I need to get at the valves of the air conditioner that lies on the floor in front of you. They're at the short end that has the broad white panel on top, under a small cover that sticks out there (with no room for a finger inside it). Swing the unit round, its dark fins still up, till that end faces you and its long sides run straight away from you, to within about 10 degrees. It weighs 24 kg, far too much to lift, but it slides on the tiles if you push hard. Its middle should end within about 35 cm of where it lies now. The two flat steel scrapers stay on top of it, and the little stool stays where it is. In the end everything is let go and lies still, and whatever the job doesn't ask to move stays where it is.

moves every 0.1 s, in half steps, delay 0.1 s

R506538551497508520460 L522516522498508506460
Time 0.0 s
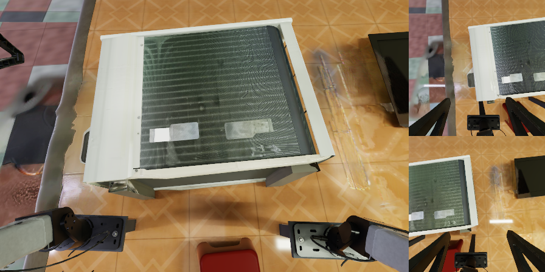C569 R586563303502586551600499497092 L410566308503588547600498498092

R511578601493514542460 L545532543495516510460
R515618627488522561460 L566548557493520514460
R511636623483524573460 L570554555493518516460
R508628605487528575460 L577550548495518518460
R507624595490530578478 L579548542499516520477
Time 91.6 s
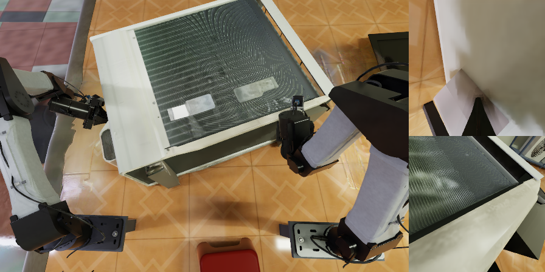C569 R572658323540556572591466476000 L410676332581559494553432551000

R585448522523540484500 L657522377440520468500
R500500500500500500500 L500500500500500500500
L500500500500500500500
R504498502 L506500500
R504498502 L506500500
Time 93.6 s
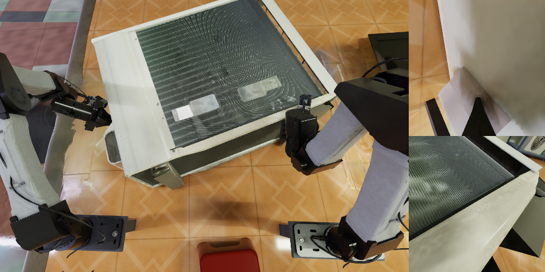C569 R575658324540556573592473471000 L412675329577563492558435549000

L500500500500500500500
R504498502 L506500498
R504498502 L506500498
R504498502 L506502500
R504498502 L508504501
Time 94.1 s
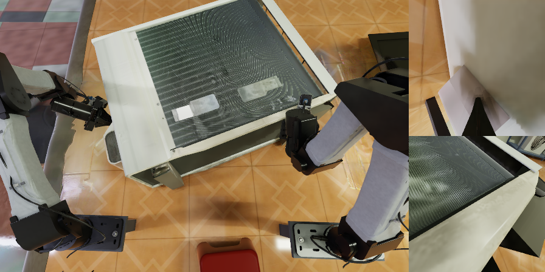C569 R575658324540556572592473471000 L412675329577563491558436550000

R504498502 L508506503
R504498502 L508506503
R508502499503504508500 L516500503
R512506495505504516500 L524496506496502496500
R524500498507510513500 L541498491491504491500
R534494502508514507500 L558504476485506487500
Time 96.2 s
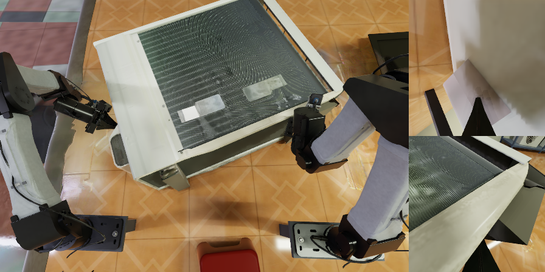C569 R580658325542556572591480463000 L415674324577561482560440553000

R502504498501500508500 L518506521510496501500
R504510498503498516500 L536506529518492501500
R512504503505502514500 L549502510508494497500
R520498503505504508500 L552486496495496490500
R536486507508512501500 L568486475483500483500
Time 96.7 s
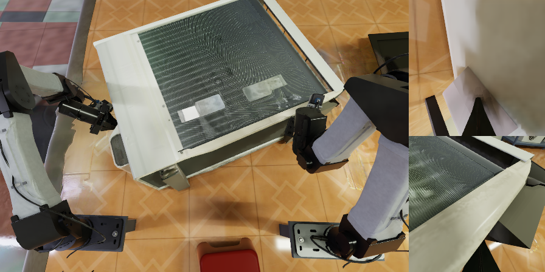C569 R580659325539557573591485463000 L417677325576564487561439550000

R549476512512520495500 L589490456476502476500
R561468512515526491500 L607492440468504472500
R573460517519532489500 L624492425462506467500
R581454518521536487500 L632492415458506467500
R589448520523538486500 L641492404452508464500
R591446521523540484500 L646492398451508462500
R591444519523542484500 L646494396449506460500
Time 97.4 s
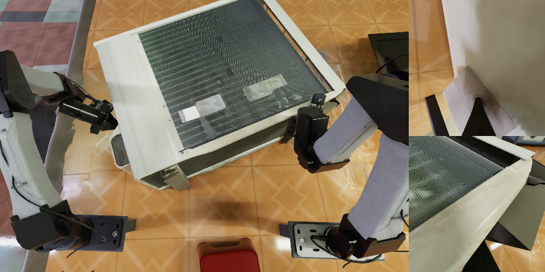C569 R581659326538557573592486462000 L418677325575564485562440550000

R593442521523540482500 L648492392449504460500
R500500500500500500500 L500500500500500500500
L500500500500500500500
R504496502 L504500500
R506496502 L504502500
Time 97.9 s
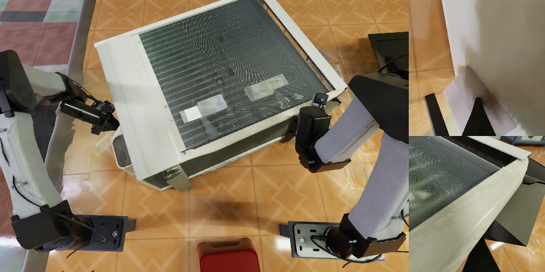C569 R582658326539556573591487461000 L419677324575564483562440551000

R506496502 L506502500
R506496502 L506506502
R504496502 L506506502
R500496478498500498500 L483484517506494500500
R495498454492496497500 L460462529514488503500
R514494419479496509500 L456408527522488506500
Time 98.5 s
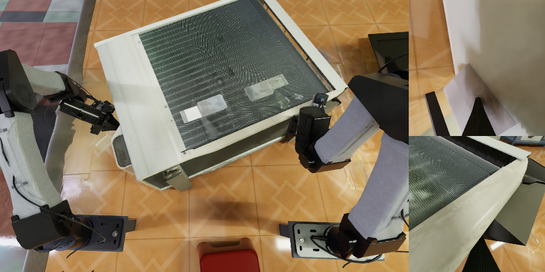C569 R582659324540557572591485460000 L418676324575564483562441551000

R523486403470492522500 L456356525529488510500
R533478430477496540500 L471324516539496519500
R529482458484496553500 L486320505542504525500
R524494496490492561500 L501334486541520539500
R518498527495490566500 L512348477540532553500
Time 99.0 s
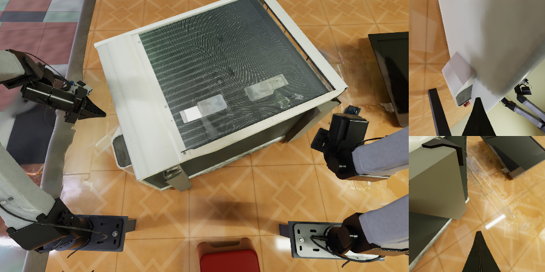C569 R598657305543575550585485449000 L412646325568573499567438542000

R515492563503486572500 L558402450528558560500
R516482579509486575500 L600450427514578561500
R516480581512486579500 L617490412505592565500
R514488577514486583500 L611504412505598567500
R511492575518486588500 L596498423515600567500
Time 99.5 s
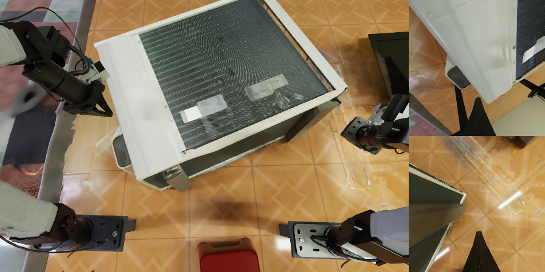C569 R614658309517591537578511438000 L432628312536593487593463493000

R510486579524488588500 L587494434521602564500
R501480592532486585500 L580492442528600560500
R493476602536486581500 L576492447532600556500
R482474609539484575500 L580488450538600553500
R480474613541486571500 L586486452540600551500
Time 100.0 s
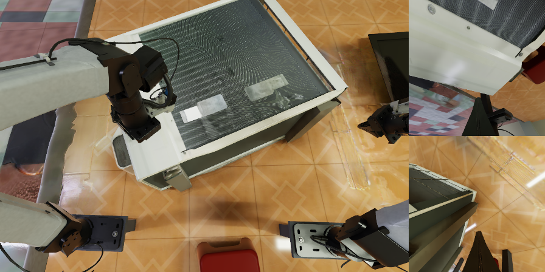C569 R625660319475590536561543433000 L456628294489599490568500426000

R484470615543488565500 L598492453545600549500
R486470615544490559500 L609498456549600550500
R475470621545486547500 L625522465549594550500
R465472626545482537500 L637538470549588548500
R439476628544474525500 L620568483541568543500
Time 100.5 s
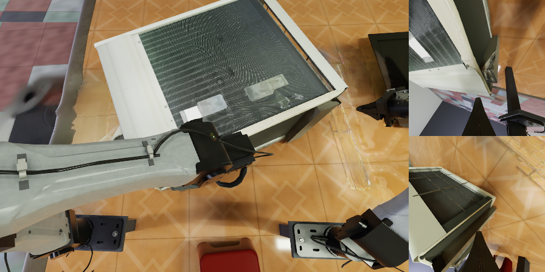C569 R630662337451575544547565440000 L479630278466589531497531405000

R408480632541466517500 L601588489533552541500
R392482612535466517500 L547616513521526542500
R391484590529468516500 L504634528511510543500
R402484553523476520500 L471604540506496534500
R410484530516480523500 L460568547504490524500
